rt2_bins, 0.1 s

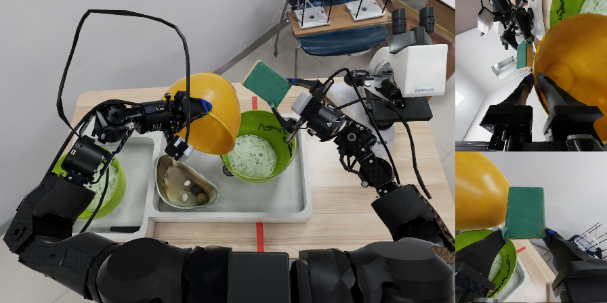R 415 -45 296, 68 73 -5, 67 -59 46, 55. L 349 109 343, 44 -77 -46, 7 54 -84, 5. Camera -4 10 864, 43 9 -90, 2 -100 -9

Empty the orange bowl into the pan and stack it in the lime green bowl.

0 130 127 126 128 126 127 221 126 127 127 131 126 124 255
